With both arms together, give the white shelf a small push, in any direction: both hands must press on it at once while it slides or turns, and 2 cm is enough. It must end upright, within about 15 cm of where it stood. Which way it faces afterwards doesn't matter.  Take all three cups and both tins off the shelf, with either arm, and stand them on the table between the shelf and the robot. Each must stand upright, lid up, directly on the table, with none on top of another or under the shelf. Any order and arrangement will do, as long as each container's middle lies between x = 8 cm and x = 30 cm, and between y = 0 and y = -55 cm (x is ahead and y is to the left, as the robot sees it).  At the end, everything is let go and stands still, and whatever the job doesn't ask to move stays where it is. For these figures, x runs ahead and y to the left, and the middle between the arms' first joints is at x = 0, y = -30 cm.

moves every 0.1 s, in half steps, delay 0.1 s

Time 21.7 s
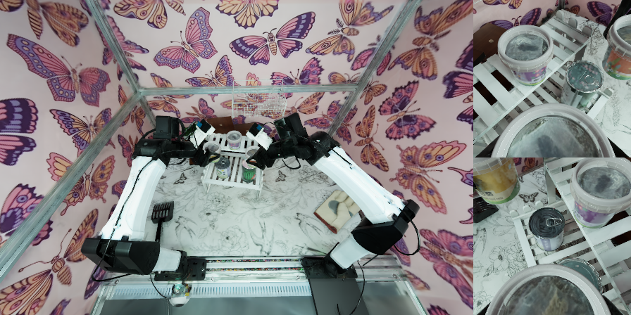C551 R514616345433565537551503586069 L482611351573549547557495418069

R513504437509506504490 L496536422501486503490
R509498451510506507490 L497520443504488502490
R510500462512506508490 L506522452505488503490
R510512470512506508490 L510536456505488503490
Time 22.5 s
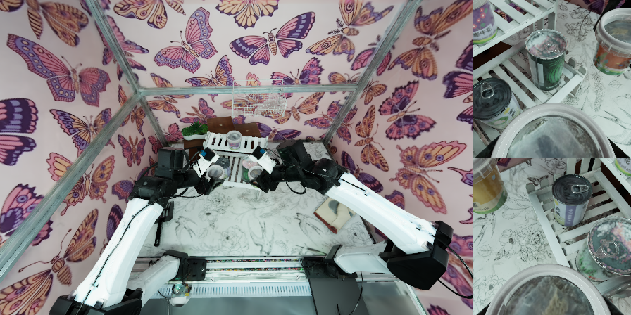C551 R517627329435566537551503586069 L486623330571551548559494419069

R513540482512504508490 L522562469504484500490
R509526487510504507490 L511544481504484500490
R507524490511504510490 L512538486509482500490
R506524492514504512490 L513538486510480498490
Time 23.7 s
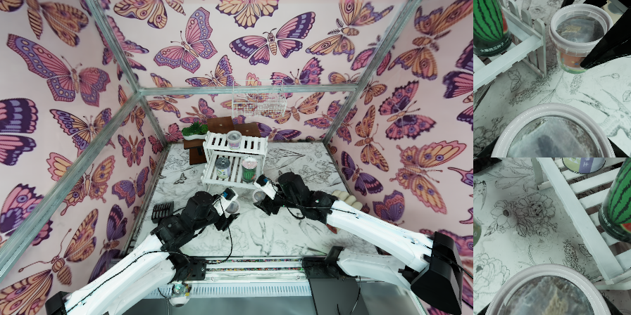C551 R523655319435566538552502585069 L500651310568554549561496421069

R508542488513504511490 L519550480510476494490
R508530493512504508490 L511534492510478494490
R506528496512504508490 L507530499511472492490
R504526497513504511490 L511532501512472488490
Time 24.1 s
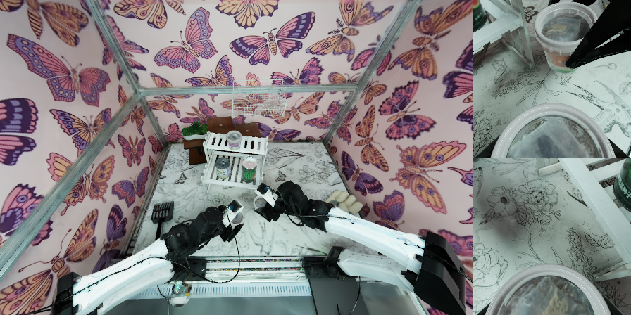C551 R524664316435566538552502585069 L505660303567556549560497420069

R507542490513502511490 L520550486509474491490
R506532492511502510490 L511536496509476491490
R504528497511502510490 L510534503508472488490
R499528502513504511490 L511536501509472487490
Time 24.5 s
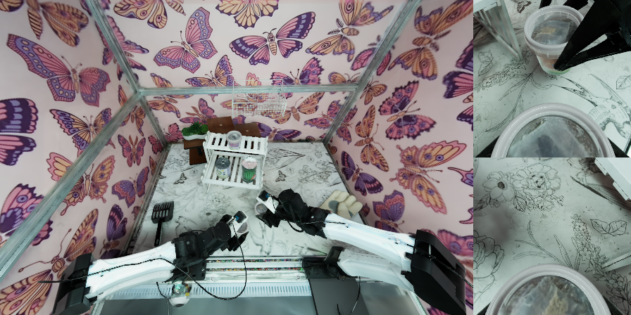C551 R526673313435566538552502585069 L509669297565556552563499422069

R502544496511504510490 L516544490509474487490
R504538497508504506490 L510528498509476487490
R500528504510504507490 L502522514510476485490
R494514513511504510490 L498514521511476481490
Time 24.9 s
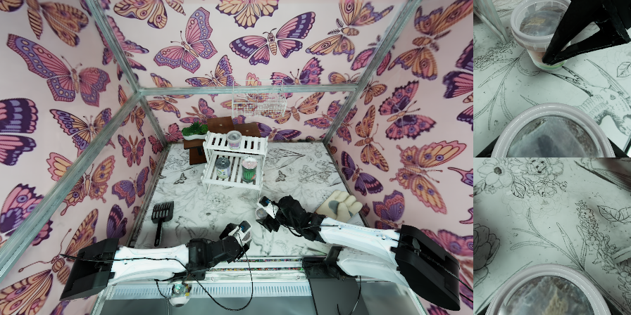C551 R527682311435565538552502585069 L512680292563557553565500424069

R495518511511504510490 L497522521511480483490
R499520506508502506490 L495522515509482487490
R499514506508502506490 L495510515510484485490
R499502506510502507490 L497496516510484485490
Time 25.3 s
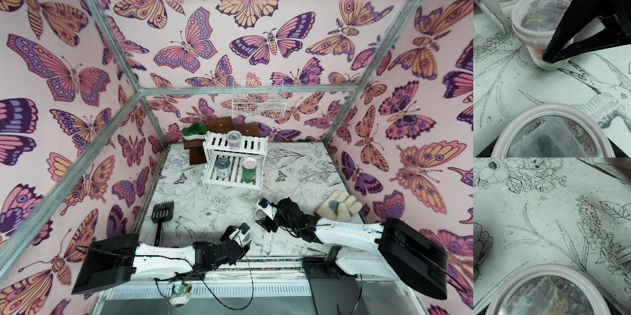C551 R527686312434564539552502585069 L512686293561556556567500426069

R500502504510502507490 L494496517509486487490
R503504504508502506490 L491500518508486488490
R503508504507502504490 L488506516506486492490
R503510504505502503490 L484508514506486492490
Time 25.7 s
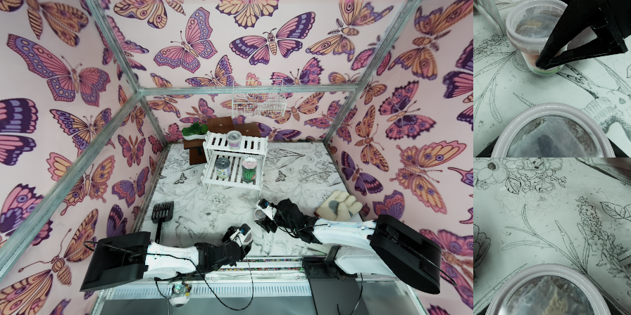C551 R526688312433563540552501585069 L514687293563553557568499426069

R503510504507502504490 L484506514506486492490
R504506502507502504490 L483504516506486492490
R506502501507502504490 L484498514508486493490
R504496502507502504490 L482498514506488496490
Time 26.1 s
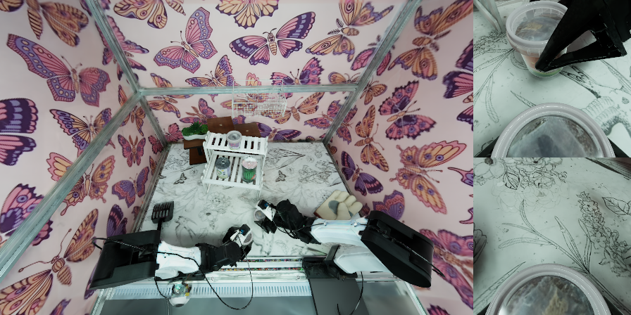C551 R526690312433563540552501585069 L514689293563552557568498427069

R504496502505502503490 L480498514506488496490
R505498503505502503490 L478498514505488498490
R506498501 L478498514505488498490
R504498500 L480498513505488498490
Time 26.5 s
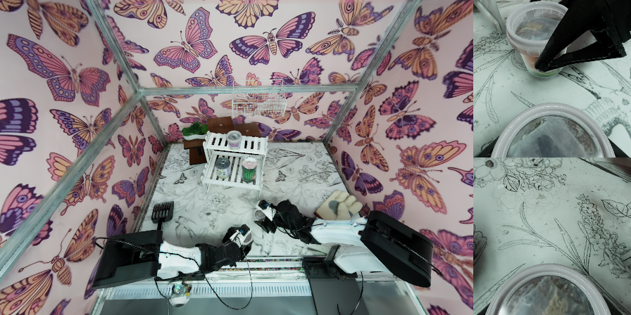C551 R526690312433562541552501585069 L514689293563551558569497428069

R504498502 L484498510504492500490
R501494503 L490498506503494499490
R499494502 L496498503
hold
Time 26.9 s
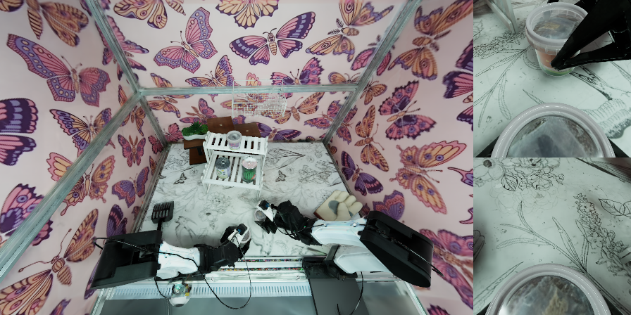C551 R527690313433561542553500585069 L512689295561550562572498430069

hold
hold
hold
hold
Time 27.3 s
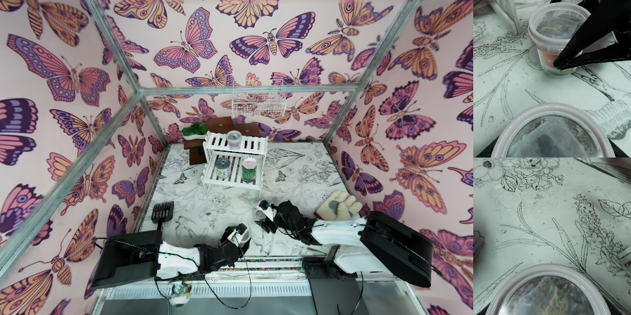C551 R526690313433561542553500585069 L511689295560549563573499431069

hold
hold
hold
R501502498498500499525 L503500499500502500524
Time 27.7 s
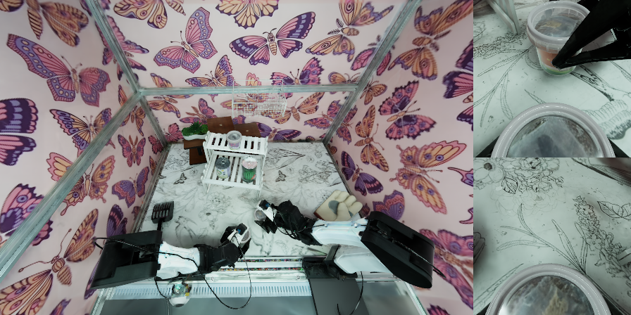C551 R526689313432560542553500585069 L511689295560549563572499431069

R501502498498500499525 L503500499500502500524
R501502498498500499518 L503500499500502500518
R501504498
R501506498
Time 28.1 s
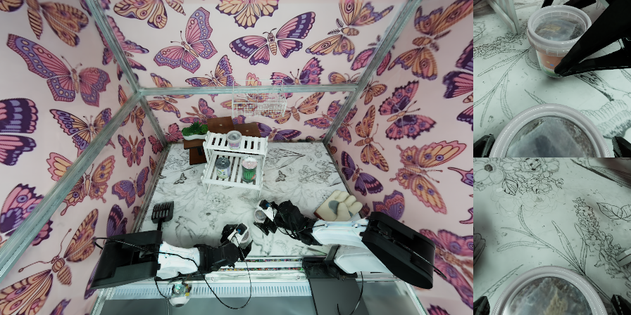C551 R526689313432560543553500585092 L511689295561549562572498431091

R501506498
R501506498
R501504498
R507492495499500497474 L493478492499500502482
R512478493499500497474 L486456484499500502482
R519456489500500500504 L477424480499500502506
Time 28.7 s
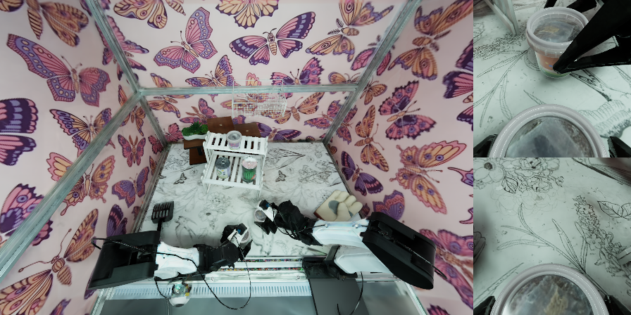C551 R527689312433561542553500585075 L512687294562548562571497430079

R521440488500500500512 L469414482499496506516
R521430488498500499517 L459410493498494517512
R520428490495500496509 L455412505498492526500
R518424495495502493507 L453410524499492529500
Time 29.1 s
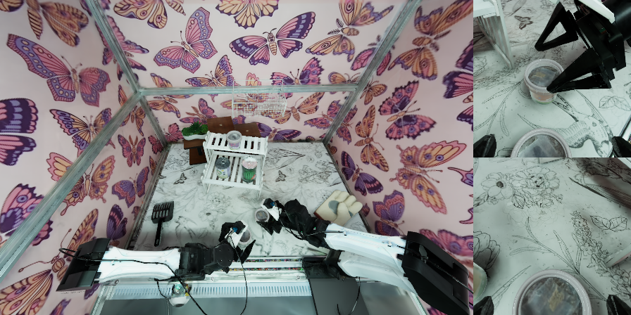C551 R529677311430557544553499585088 L513665291569541560569490428090

R515424496493502492500 L453410537498492528500
R513436504493506492500 L452438557498492526500
R512448512492508494500 L458464564498498523500
R511458519494510495500 L464486565496502522500
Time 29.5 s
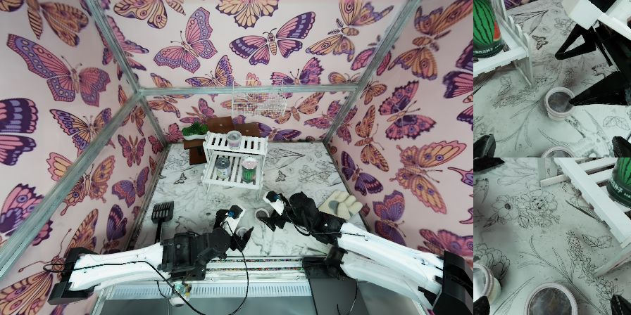C551 R529663312430556545553499585092 L508646299563543565574493433091

R510470516495510497500 L479496539496508518500
R506468525497514501500 L490490539497512510500
R503464535499518502500 L491494551498512508500
R500454549502522505500 L487496572499508506500
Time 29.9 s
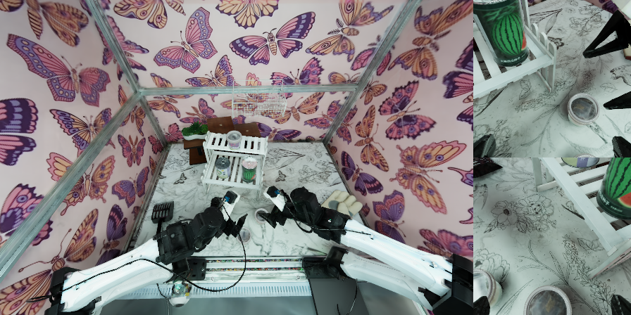C551 R529657313432557546555499583092 L503644309559547566576496435091

R500458545502520505500 L498488555501508503500
R501462547503522508500 L503478553504512497500
R500464549505524509500 L499474562504510495500
R496460558506526510500 L488468579505506494500
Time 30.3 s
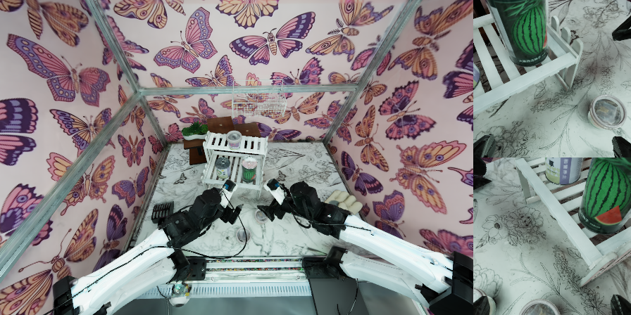C551 R528652319434555551562500579092 L499647320555552565577498436091

R497458552506522510500 L496470563506508496500
R494452557510522512500 L492472556506510496500
R495448560512524512500 L484472559506508496500
R492444565513526515500 L468474574506504496500
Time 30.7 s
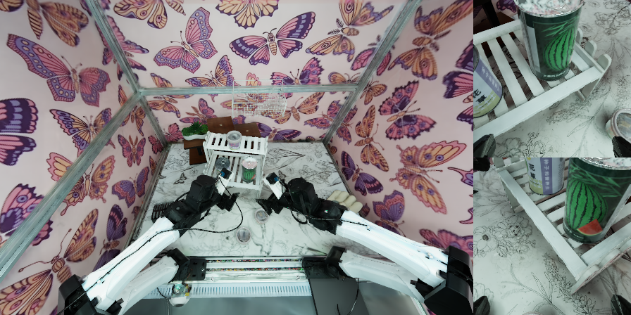C551 R528650323438554557567500574092 L496646330555552565578497437091

R494452557511522514500 L479476557506504496500
R495450555511522514500 L473478547506506496500
R497452552512522512500 L468478538506506496500
R495452551512522512500 L459478542506502496500
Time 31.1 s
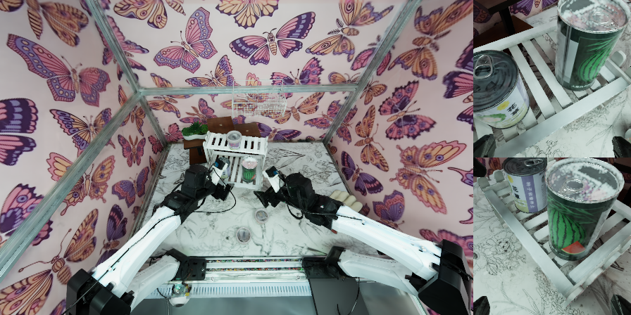C551 R526646331441550564574500568092 L489644340554551567579497439091

R497456547512520512500 L466482537506502496500
R498460541510516512500 L478484527504506497500
R498464537509514509500 L481486520504506497500
R498464532509512509500 L483484516504504497500
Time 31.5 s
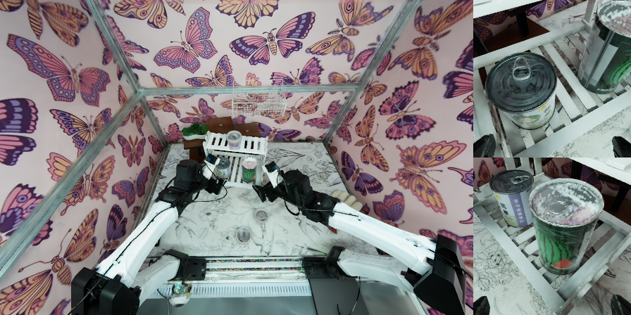C551 R525643335444547568577499563092 L483644345552550569581497441091

R498466530509512509500 L484488510
R500470527507512508500 L487490509
R500470527506512510500 L487490509
R498470526506510510500 L487492509
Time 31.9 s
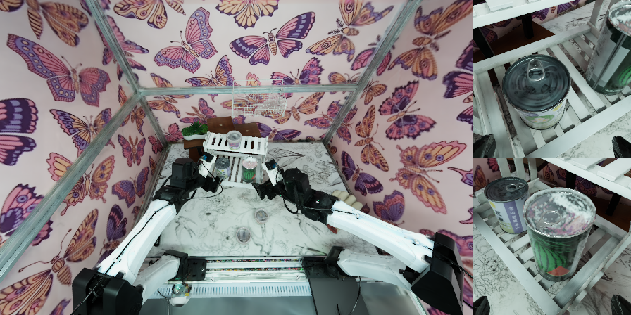C551 R525641337446546571579499561092 L479643348553549569581497441091

R498470526506510510500 L485492508501502498500
R499472524507508508500 L490494506
R500472522507508508500 L496494503
R501474521505508507500 L499496502
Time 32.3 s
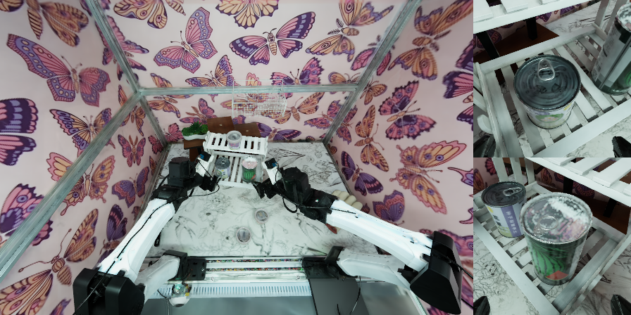C551 R525641338447545572580499560092 L477642349553548570581497441091

R499476520505508507500 L499496502
R499476520505508507500 L499496502
R500478518505506507500 L499496502
R501480516504506506500 L501496503
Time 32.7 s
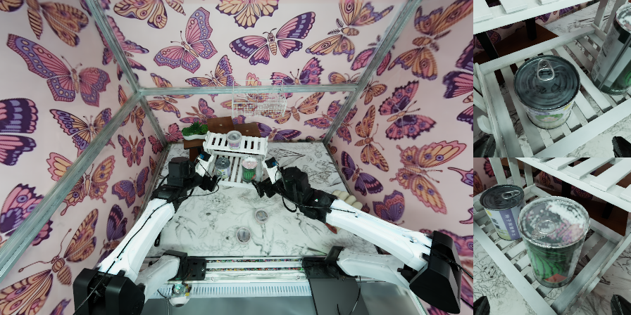C551 R525640339447544573581499559092 L477642349553548570580497441091

R502484510505504504500
R500492504
hold
hold
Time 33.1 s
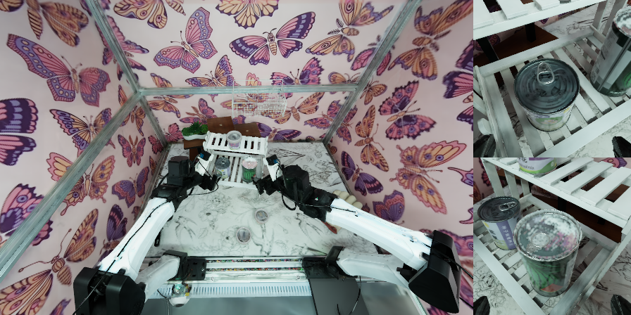C551 R525637341448541575582500557092 L477641349554548569580497440091

R499504497
R499506497
R499504497
R499506497
R501506498
R499504497
R501504498
R501504498
R501504498
R501504498
R501504498
R501504498
R501504498
R501504498
R501504498
R492512507500498500500 L498502508500508500500
R483518516503498504500 L496504518500518500500
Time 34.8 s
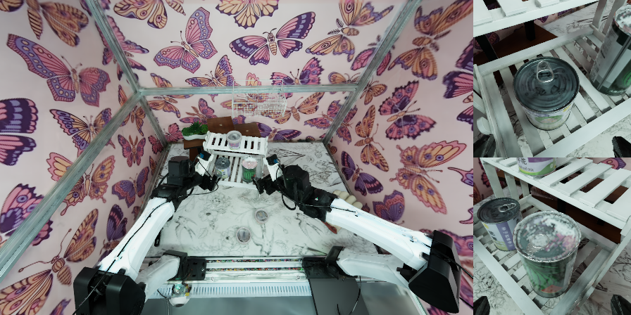C551 R525637341448540575582500557092 L477642349554548569580497440091

R477524524506500505500 L495508524500528500500
R474522530508500506500 L499510520500534500500
R469514540510500507500 L527520522501528498500
R463504549510500507500 L549530526501522498500
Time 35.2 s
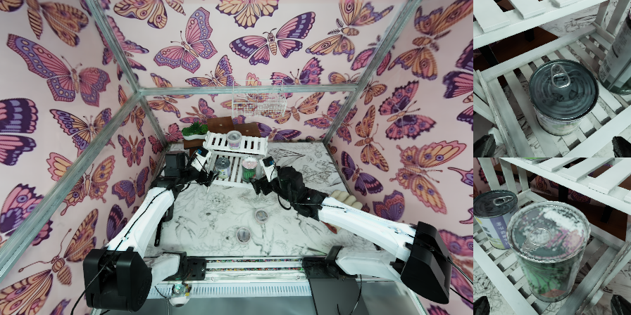C551 R522643344448541575582500557092 L474643355559549564575496434091

R464502551508500506500 L559534529503514499500
R473486540508500506500 L548520524505510498500
R474470539512500508500 L538508527507504499500
R476464535512498508500 L528506529507500499500
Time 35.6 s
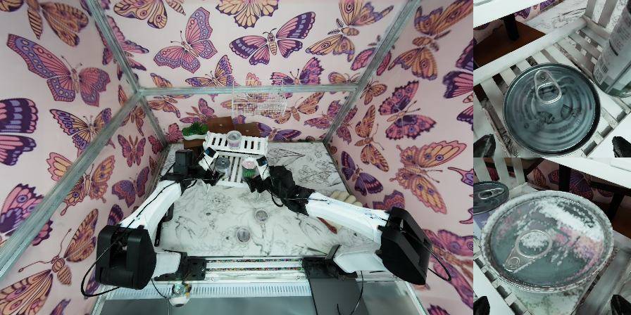C551 R518649349449542575583500556092 L481649357564550558569495428091

R476472535510498507500 L529512527
R480480532506500505500 L526512524
R482482527506500505500 L523506522
R483480525506500505500 L519502520
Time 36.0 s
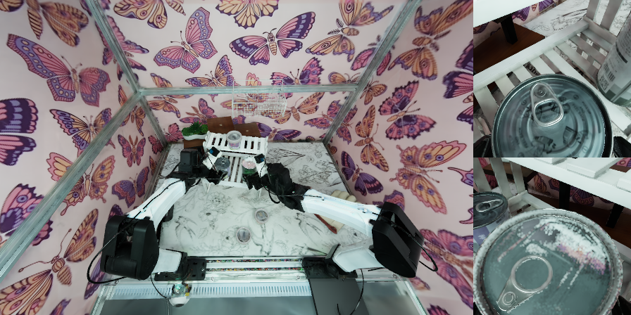C551 R516649352448540576583500556092 L484652361564550558569496427091

R486478524506500505500 L520502519
R486478524506500505500 L518504518
R486478524506500505500 L519504516
R487480522507498504500 L517504515
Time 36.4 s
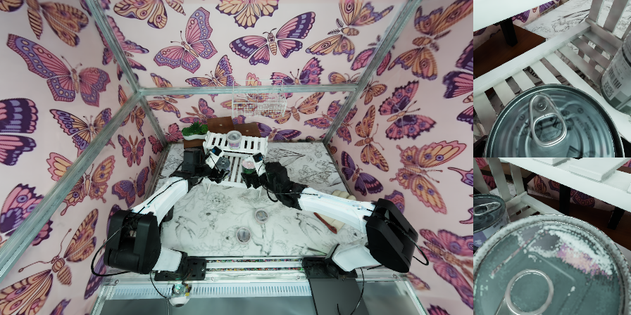C551 R514649354448540576583501556092 L486653363564549559569497427091

R489480517507498504500 L513500511
R493478514507500504500 L510498507
R492476512507500504500 L508496506
R492476512507500504500 L509498504
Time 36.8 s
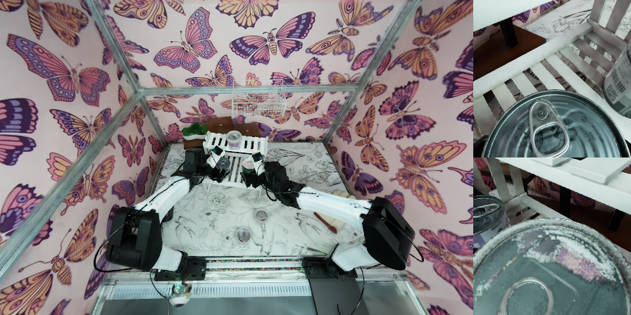C551 R514650355448539576582501557092 L487654364564549559569497428091

R492478512505500503500 L509498504
R493480510505500504500 L507500504
R496488507
R500496504
